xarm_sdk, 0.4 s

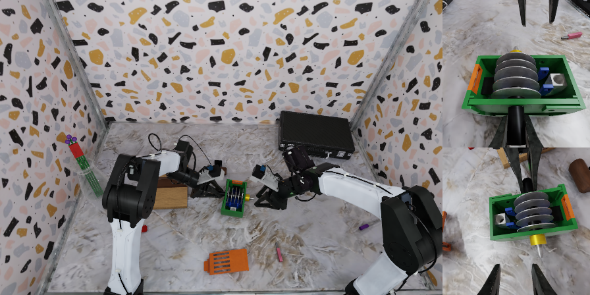R 300 -65 105, 9 67 -73, 95 -29 -15, 34. L 354 62 53, -16 -85 -51, -98 18 1, 18. Camera -136 88 848, 66 -4 -75, -2 -100 3
right.set_servo_cartesian([299.6, -65.5, 104.8, -168.7, -41.7, 65.6])
right.set_gripper_position(294)
left.set_servo_cartesian([354.4, 62.1, 52.6, 179.2, -59.6, -99.6])
left.set_gripper_position(154)

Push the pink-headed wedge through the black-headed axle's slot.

right.set_servo_cartesian([230.5, -73.3, 96.8, -160.8, -15.5, 37.3])
right.set_gripper_position(296)
left.set_servo_cartesian([356.3, 64.3, 52.6, 179.2, -59.5, -98.9])
left.set_gripper_position(112)
